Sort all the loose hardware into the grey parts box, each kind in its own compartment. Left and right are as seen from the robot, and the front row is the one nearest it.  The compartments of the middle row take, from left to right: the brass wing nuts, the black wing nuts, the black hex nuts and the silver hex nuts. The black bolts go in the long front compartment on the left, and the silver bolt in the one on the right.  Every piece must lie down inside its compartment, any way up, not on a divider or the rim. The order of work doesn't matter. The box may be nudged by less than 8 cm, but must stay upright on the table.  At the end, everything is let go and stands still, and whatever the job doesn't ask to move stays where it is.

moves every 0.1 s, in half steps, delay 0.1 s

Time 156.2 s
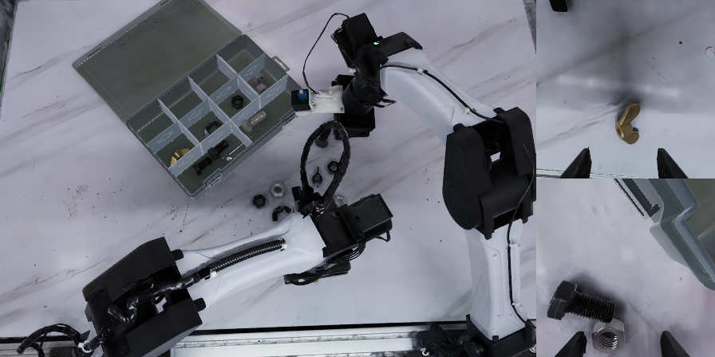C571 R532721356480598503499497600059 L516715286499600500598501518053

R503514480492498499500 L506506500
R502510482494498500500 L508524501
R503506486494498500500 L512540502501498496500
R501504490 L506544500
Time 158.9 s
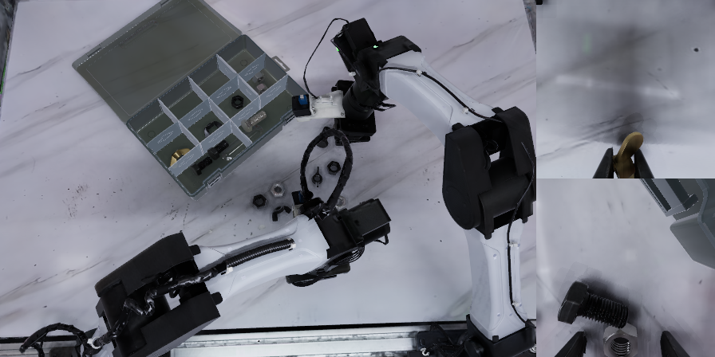C571 R533722354480598499497500600059 L517718287499600499598501518018

L385400594504550499490
L361420619506564500490
L354446623508580501490
L349466617509594505490
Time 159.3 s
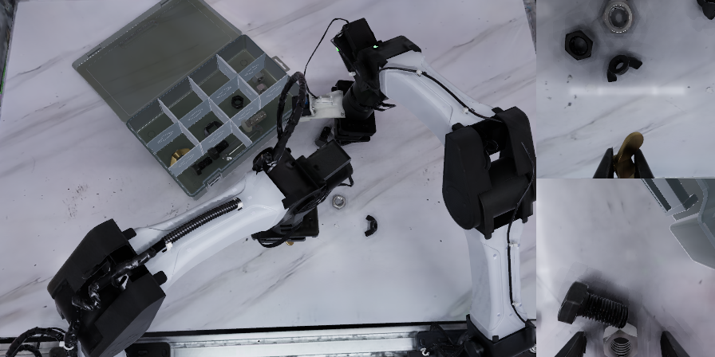C571 R533722354480598499497500600059 L496706307501600500600499493018

L351472613510602508490
L356470617513604506490
L356466622513602505490
L361464627514598503490
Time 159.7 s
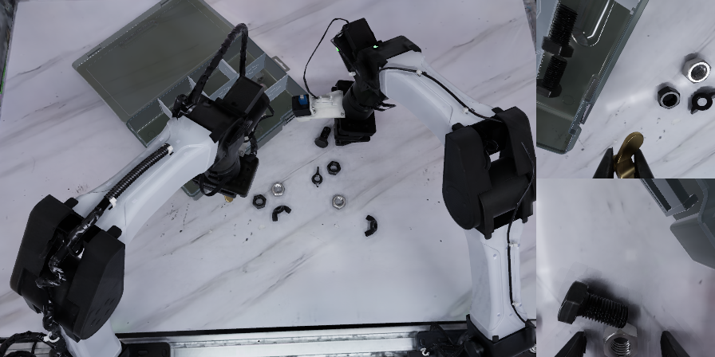C571 R533722354480598499497500600059 L475705323501600501591500459018

L380478619514584503490
L398498600509570503490
L440518557505552504490
L474522533506536502490
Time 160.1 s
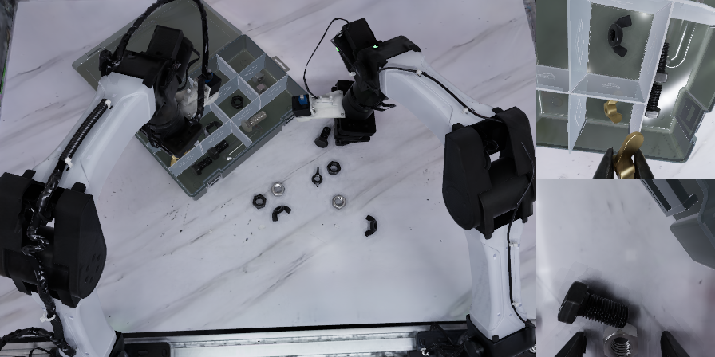C571 R533722354480598499497500600059 L456705340501600504575502434018

L496510518508524501490
L500502513508514501490
L499500508506508500490
L500498506506504500490
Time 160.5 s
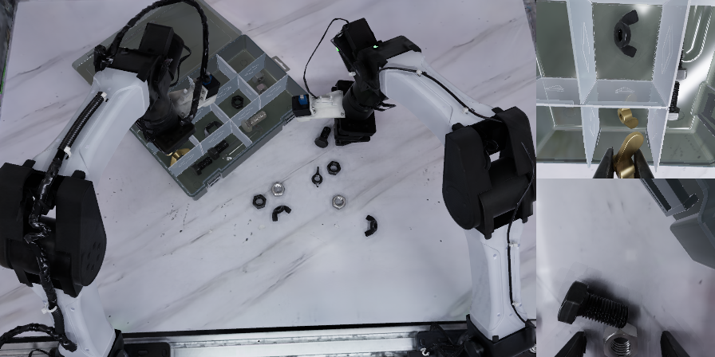C571 R533722354480598499497500600059 L455707341501600504569502427018

L498498506506504500490
L498498506
L498522512508502501490
L497546520511500499490
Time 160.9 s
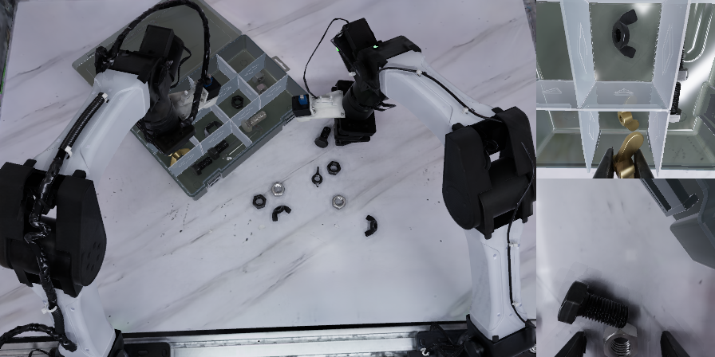C571 R533722354480598499497500600059 L455709341501600505568503426018

L492554510506500500490
L488550504502500501490
L490532505
L493518508
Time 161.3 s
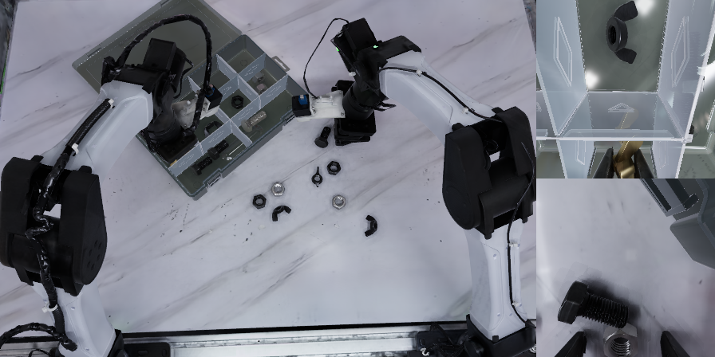C571 R533722354480598499497500600059 L455716341501600505567503425018

L493508508
L492506506
L492506504
L491506501
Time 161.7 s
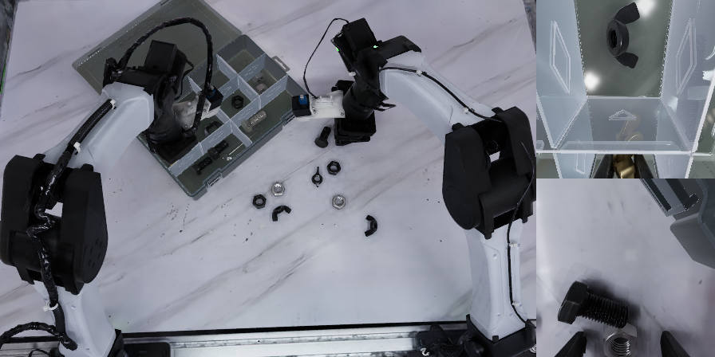C571 R533722354480598499497500600059 L455716342502600507566504425018

L491506501
L494504500
hold
hold
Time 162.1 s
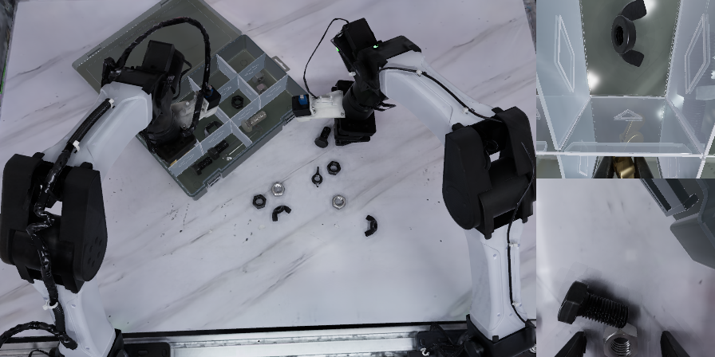C571 R533722354480598499497500600059 L454717342502600506567504426018

hold
R499498502500500500460 L500500500500500500514
R499498502500500500460 L500500500500500500506
R499498502500500500468
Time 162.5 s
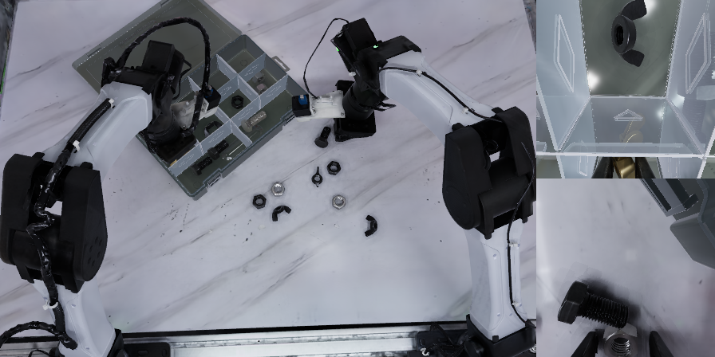C571 R533722354480598499497500600023 L454717342501600506567504426027

R499498502502500501486
R499498502502500501486
R499498502502500501487
hold
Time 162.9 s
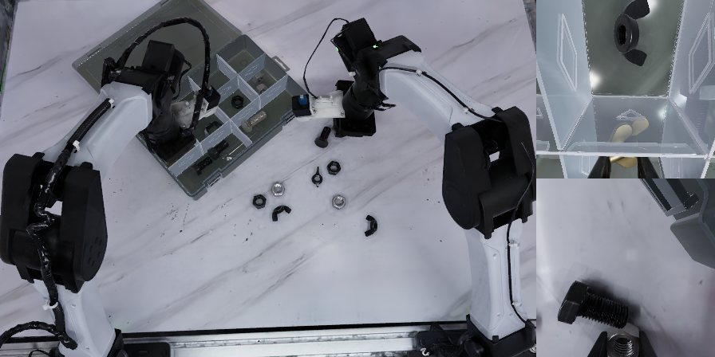C571 R533722354480598499497500600023 L454717342501600507567504426023

L501462498
R500498500 L501424498
R500496500 L524378487501508496500
R501496498 L546342478506514494500
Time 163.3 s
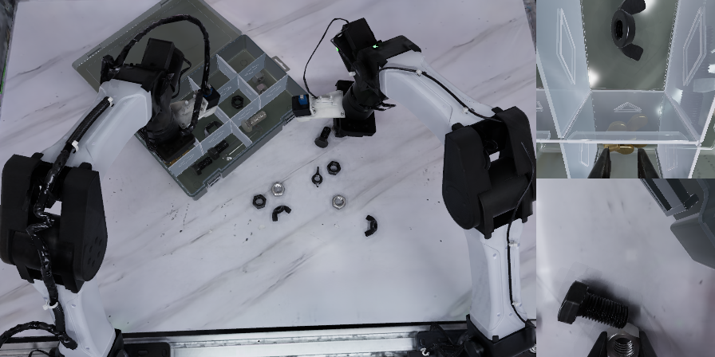C571 R533722354480598499497500600023 L454712342500600505567503426023

R503460497 L595376440506528487526
R505424498 L638422408506538483526
R485372512506522508490 L667482397508546477515
R466328526511544517490 L673520405509546475500
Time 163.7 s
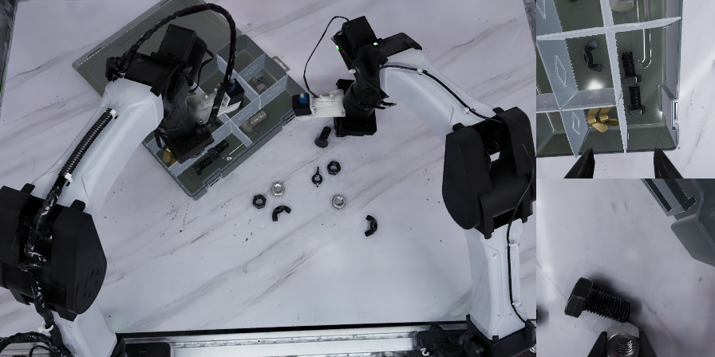C571 R532718355480598499499501600023 L471699331506600507551503414049

R417346550516572527490 L651554432512538472500
R373380566520592534490 L634572455516532472500
R338430577517602538490 L591576483515518476500
R329466591516608539490 L561572508514508479500
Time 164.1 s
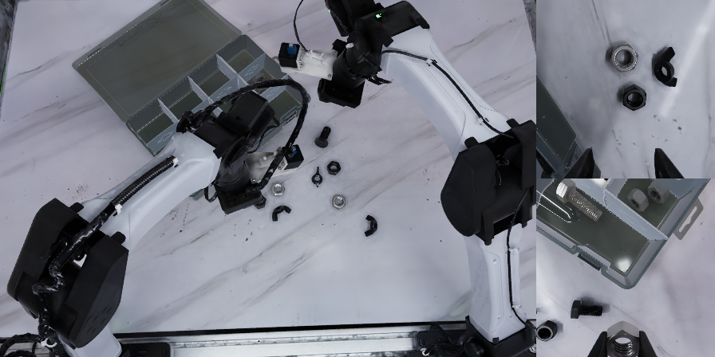C571 R517696363470594519534492594023 L490714316513599504531499405049

R360512593514598534490 L538558519510500484500
R398540585511586529490 L525550513503498491500
R451542561508562520490 L523524508503498491500
R476526551510542514490 L523504508503498491500
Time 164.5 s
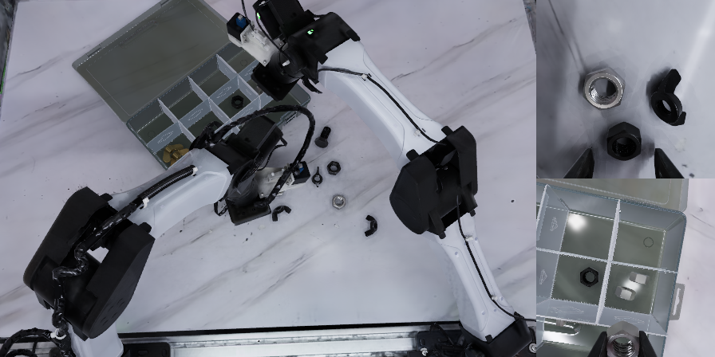C571 R496705371470590532566495575023 L492724317515599505531500405049

R493498540511528510490 L519496507503498491500
R493490533512518508490 L518496504501498492500
R495492526511512506490 L515496501500498494500
R494494523509508505490 L515496499500500494500
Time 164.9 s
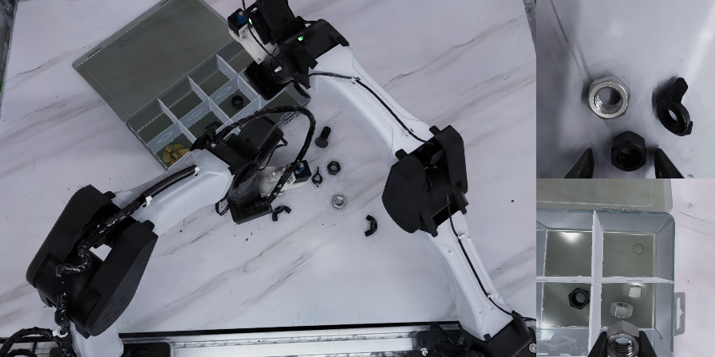C571 R496705374471589536573496568023 L492724318517598506531501405049

R495494521509506505490 L513496500
R495494520509506505490 L508496501
R490518522509504505490 L504498499
R488544521507502505490 L503498499
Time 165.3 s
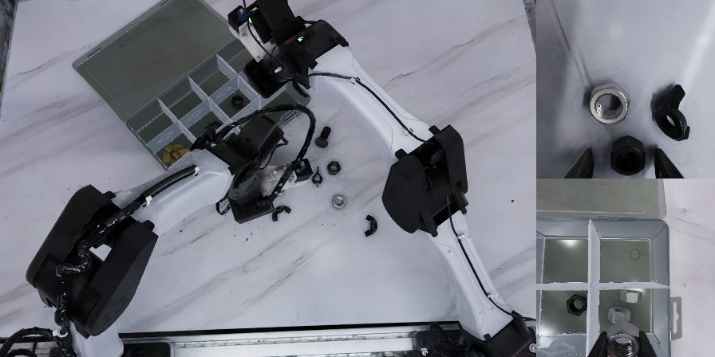C571 R495706375471587539574495567023 L493723318519598506532500405049

R487548519504502501490
R485544518
R488528515
R491502514
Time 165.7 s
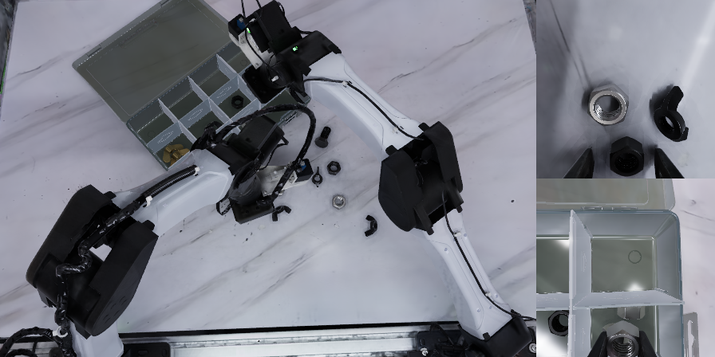C571 R494714378471587540575495566023 L494723318519598506532500405049

R496496505
R497496503
R497496503
R499496504
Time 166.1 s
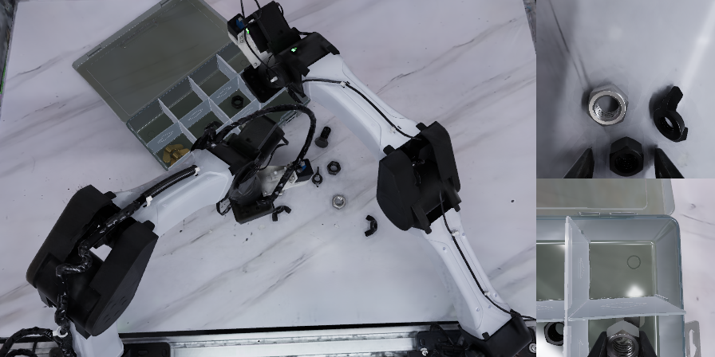C571 R494714378471587540575495566023 L494723318519598506532500405049

R499494502
R500494500
R500496500
R500496500
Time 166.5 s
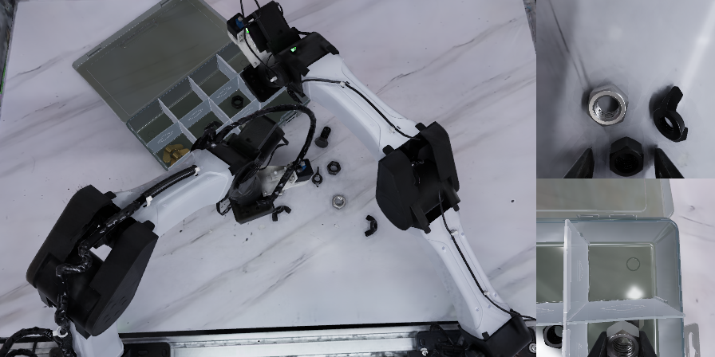C571 R494714378471587541575495565023 L494723318519598506532500405049

hold
hold
hold
hold
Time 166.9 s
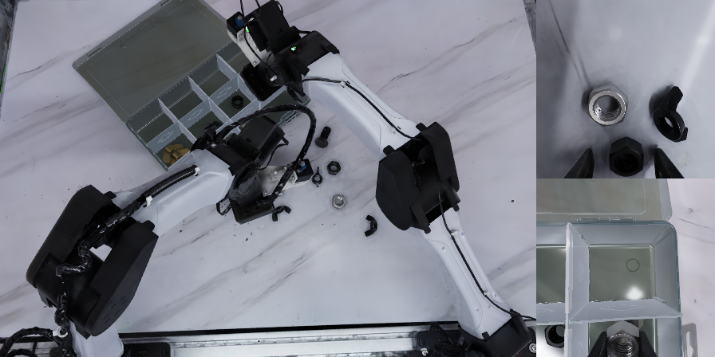C571 R494713379471586541575495565023 L494723318519598506532500405049

hold
R500500500500498500514
R500500500500498500506
hold
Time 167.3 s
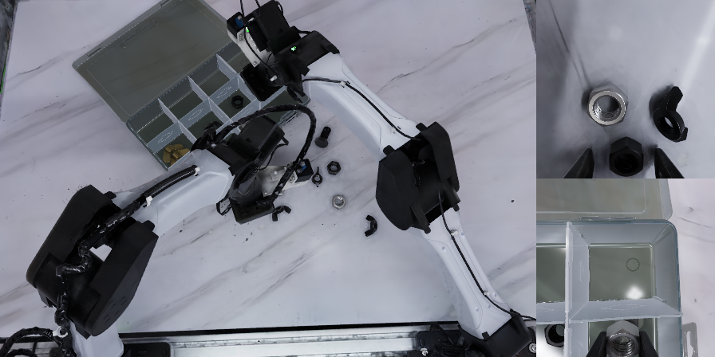C571 R494713378471587541575495565032 L494723318519598506532500405049

hold
hold
hold
hold
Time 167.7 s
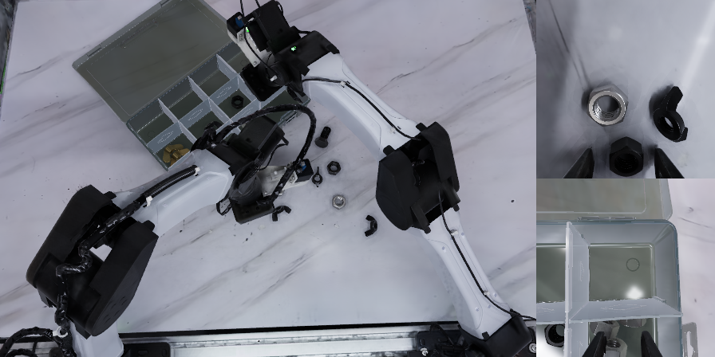C571 R494713378471587541575495566029 L494723318519598506532500405049

R499464497503500503500
R499426497505500504500
R532396475499506502500
R564372456496510501500
R612396420490518499531 L499498502500500500460
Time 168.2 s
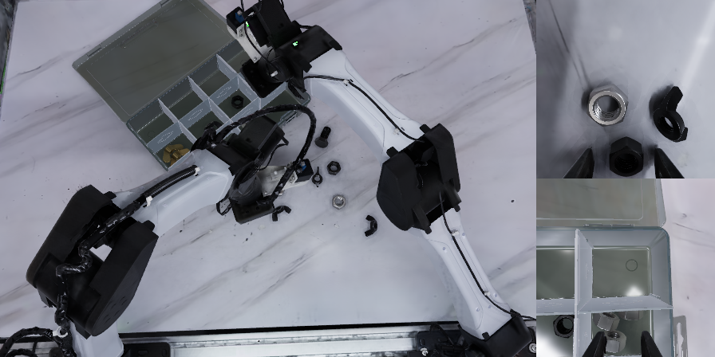C571 R496707376472587539575495566029 L494723318519598506532500405049

R645416404490528499531 L499498502500500500460
R661442401491536501517 L500498500500500500477
R654454416496542505500 L501496503500500500487
R649466418496544505500 L497464501500500500487
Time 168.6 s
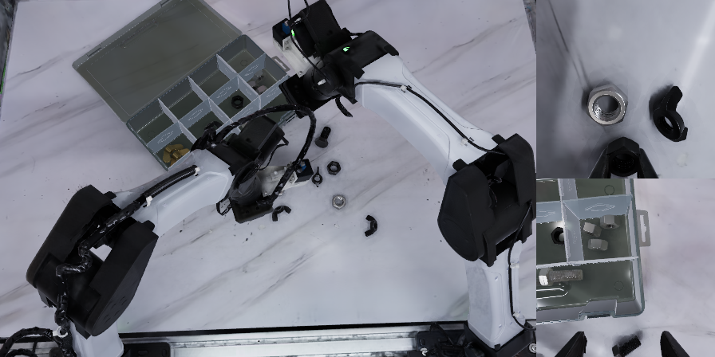C571 R520698358480592533583498556059 L494723318519598506532500405022

R648472414495546502500 L497432501500500500487
R650474410495546502500 L491386525506516502490
R653476407494546500500 L490352554511532504490
R655480399492546499500 L477370598515558512490
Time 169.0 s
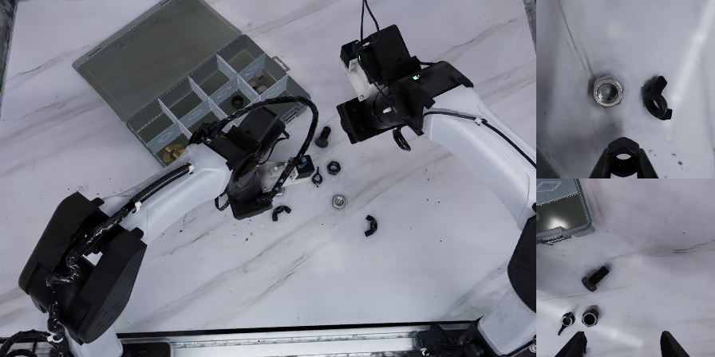C571 R547694342487594532594501534059 L495706323520598509523504403022

R659486394488544498500 L455406624514574522490
R660494386486540497500 L440458638510590533490
R658498381485536495500 L436496637505600540490
R639506387485526495500 L439512633512602538490
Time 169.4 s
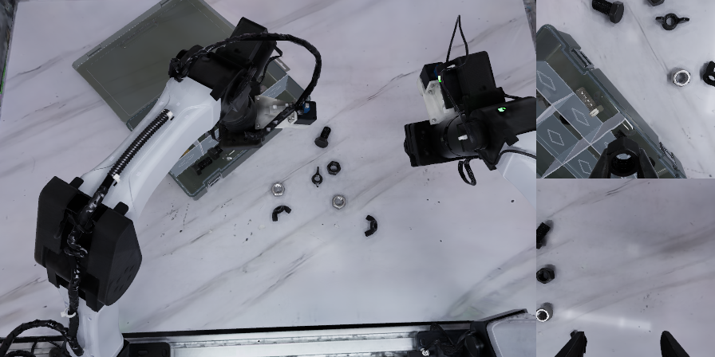C571 R571691329495595532599501513059 L491695347515598514491515402022

R614510396484516497500 L442512637522600533490
R571522423488506498500 L455550599515586529490
R537532443489498501500 L469588572508570526490
R509530463491494501500 L484614528495548521490
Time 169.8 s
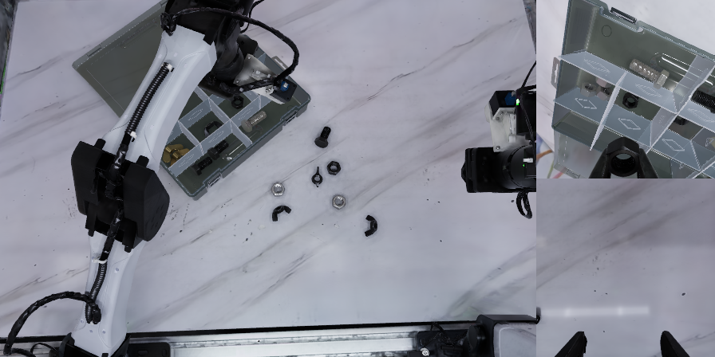C571 R587692318500596528600499503059 L484698366509598519451521416022

R498520476493494502500 L495612515493530514490
R497510484 L497586501495516509490
R499508485 L498570495495508507490
R499508485 L499548497497504503490
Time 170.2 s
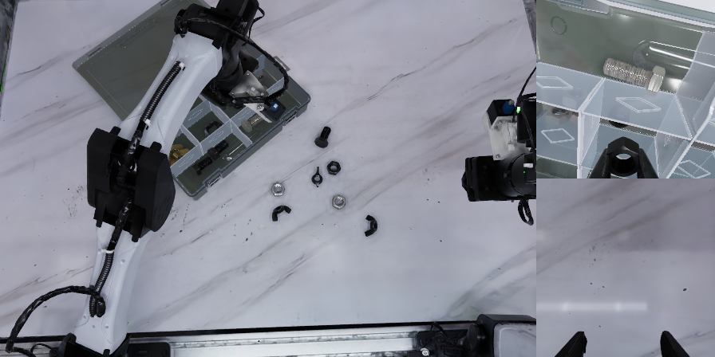C571 R586693317499596527600499506059 L483712365505599512440513421022

R499508485 L503524503
R498508487 L504512508
R499504489 L503512503
R500502494 L502512501
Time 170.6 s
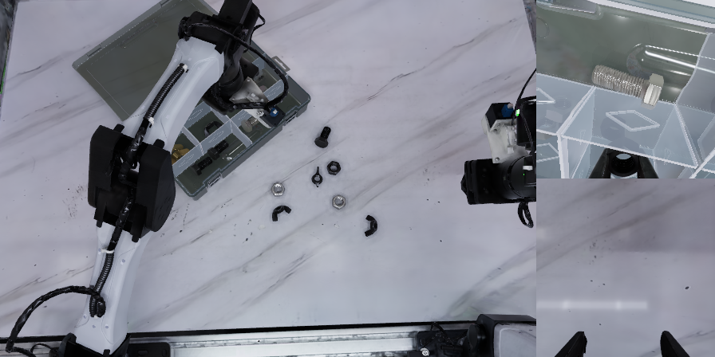C571 R586694316499597526600500506059 L483714365505599513440513421022

R499500496 L500512500
R499502496 L501512498
L501512498
L501510498
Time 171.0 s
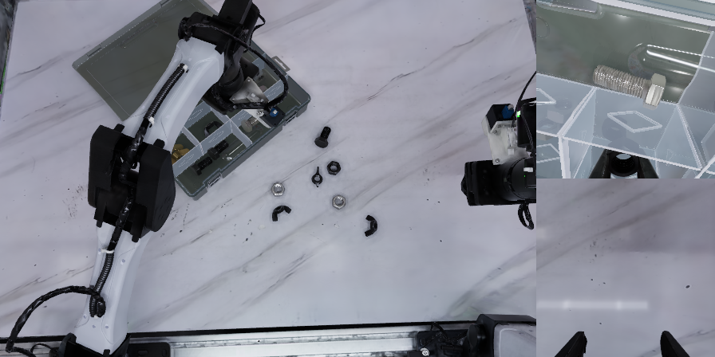C571 R586694316498597526600500506059 L483714366505599513440514422022

L500508500
L500508500
L498508499
L498506499
hold
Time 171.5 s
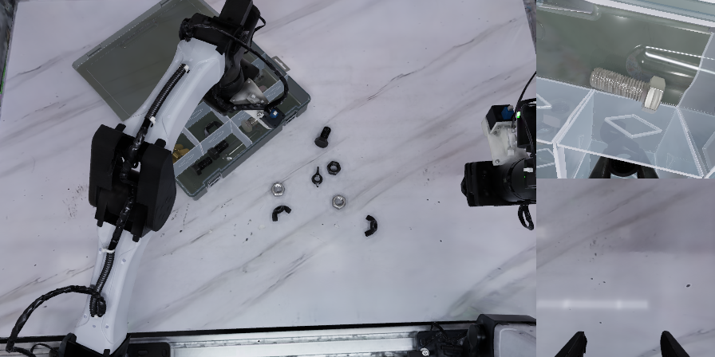C571 R586695315498597525600500506059 L483715365505599513439513422022

hold
hold
L500500500500500500514
L500500500500500500506
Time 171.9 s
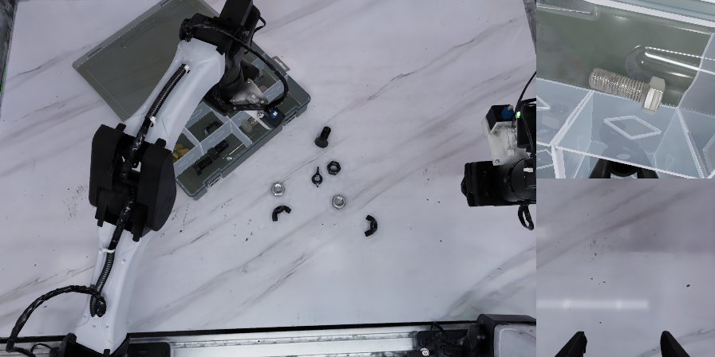C571 R586695315498597525600500506059 L483715365505599513439513422024

hold
hold
hold
hold
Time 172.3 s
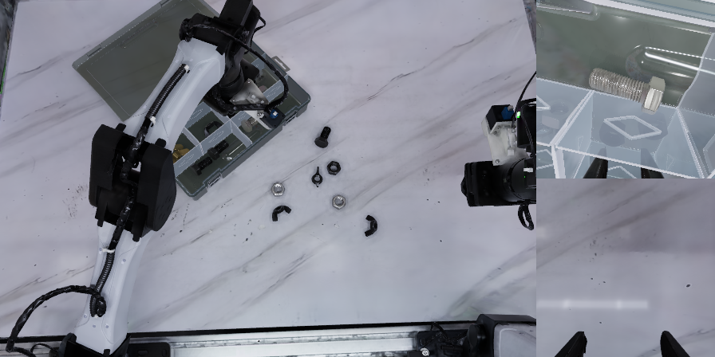C571 R586695315498597525600500506059 L483715365505599513439513422028

hold
L500466500
L500432500
L522392486506492494500
L540372465508484488500
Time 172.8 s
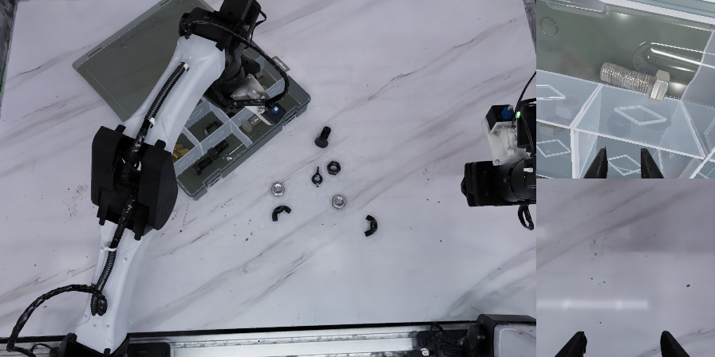C571 R586695315498597525600500506059 L485708367506599515440516422028

L579410424494468485532
L617430405489452482532
L642456397484438478517
L647476394481428474500
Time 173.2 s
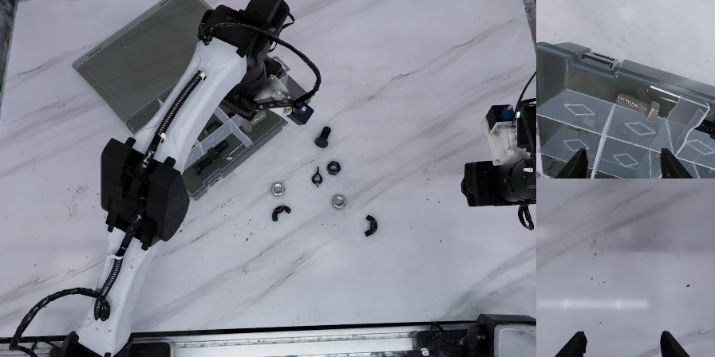C571 R586695315498597525600500506059 L500703355508599511451513414059

L643488406480422472500
L641502416480420472500
L621538432479426476500
L606574452479432480500
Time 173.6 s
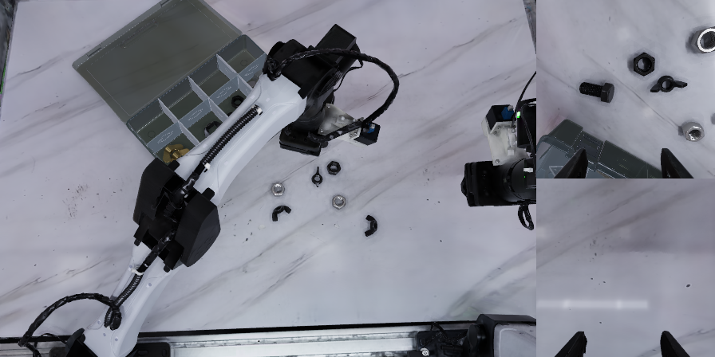C571 R586695315498597525600500506059 L522705339514599506481509402059

L565594476484450486500
L532598492488464492500
L509574503493476495500
L508546507498484495500
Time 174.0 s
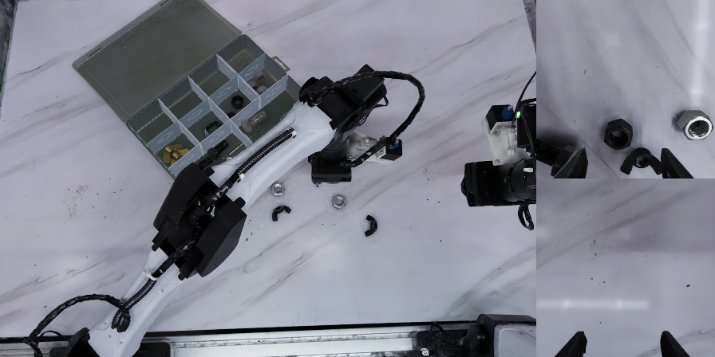C571 R586695315498597525600500506059 L529722333514599500499500400059

L509520510500490494500
L506508506499492496500
L505504504499494496500
L503502503499496496500
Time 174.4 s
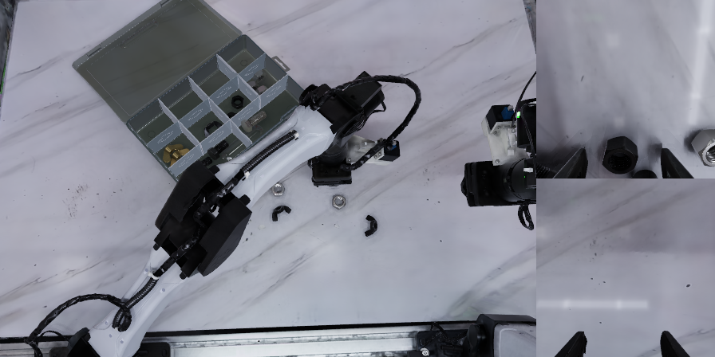C571 R586695315498597525600500506059 L529723334515599501501501400059

L504502501
hold
hold
hold
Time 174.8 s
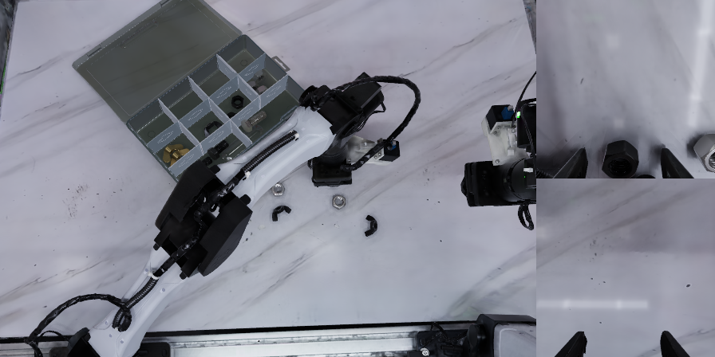C571 R586695315498597525600500506059 L530724334516599501502501400059

hold
hold
hold
hold
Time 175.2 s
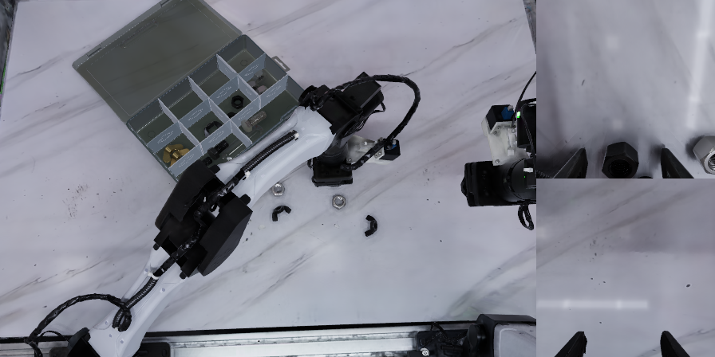C571 R586695315498597525600500506059 L530724334517599501503500400059

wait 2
L499498502500500500460
L499498502500500500460
L497498501499500502467
L498498499499500502484
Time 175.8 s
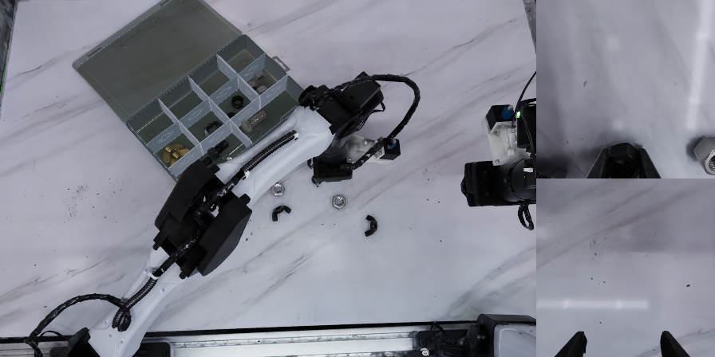C571 R586695315498597525600500506059 L530724334517598501503500400025

L498498499499500502484
L497498501499500502484
L497496501
L499496502
L501496503
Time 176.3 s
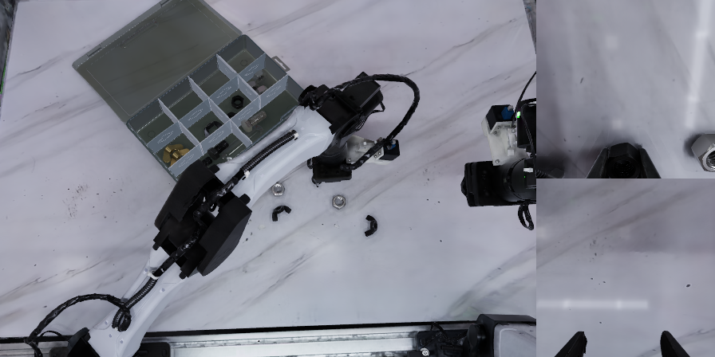C571 R586695315498597525600500506059 L529723333516599500503499400025

L502498505
L499468502
L497434501
L472396520508512501490
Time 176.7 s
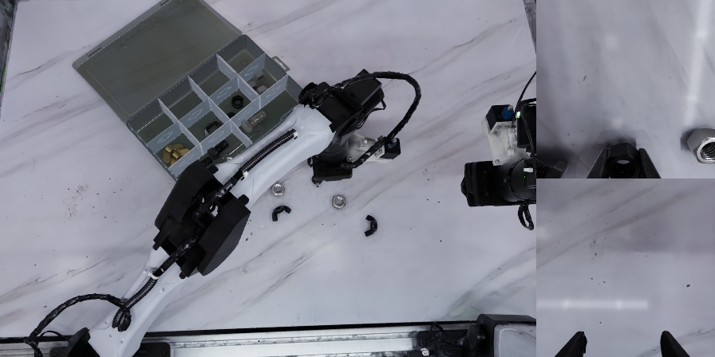C571 R586695315498597525600500506059 L530719334517599500503500400025

L443376535514524503490
L393396558518540508490
L361406579525552513490
L345420592530564517490
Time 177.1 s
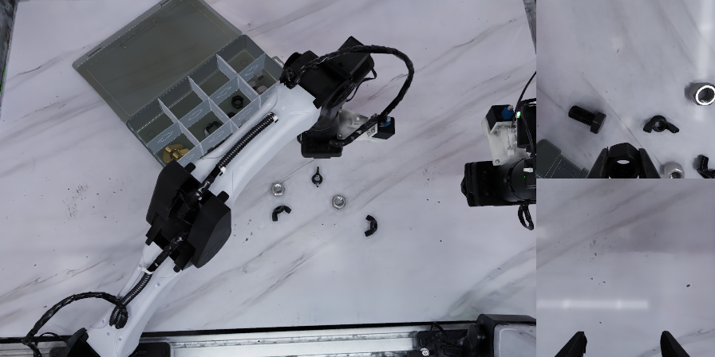C571 R586695315498597525600500506059 L515704345516599505488507401025

L345428594536572519490
L352446593535576523490
L356456592535578523490
L393504577524570523490
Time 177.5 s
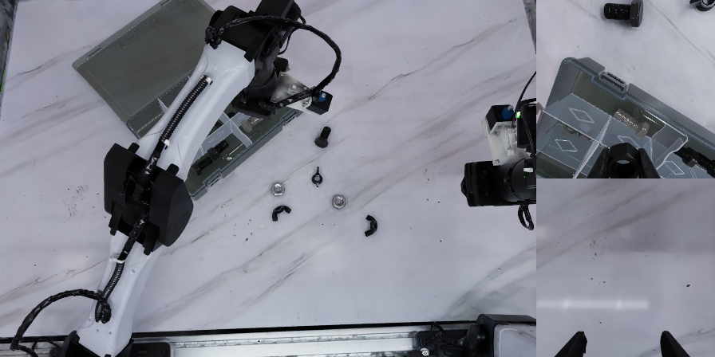C571 R586695315498597525600500506059 L493700359511599512463515409025

L425546563514560522490
L469572542507544515490
L495596526501530511490
L499588510497520508490
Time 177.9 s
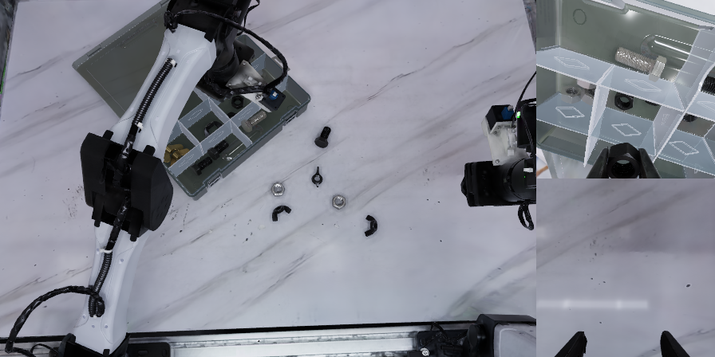C571 R586695315498597525600500506059 L482707367507599514443516419025

L493570502497512508490
L497542501501508504490
L499522504501506503490
L500512506
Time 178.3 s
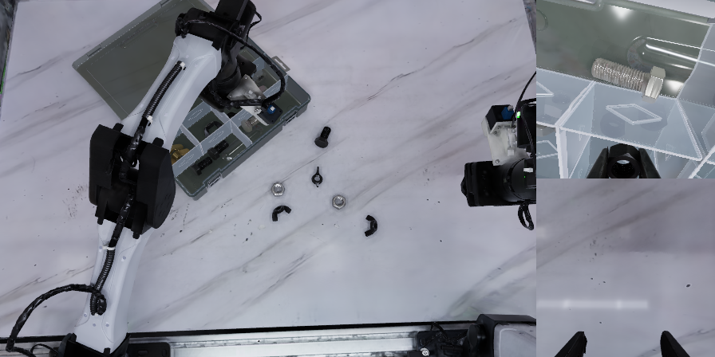C571 R586695315498597525600500506059 L482714367506599512440513421025

L499510504
L499510504
L499510504
L499510502
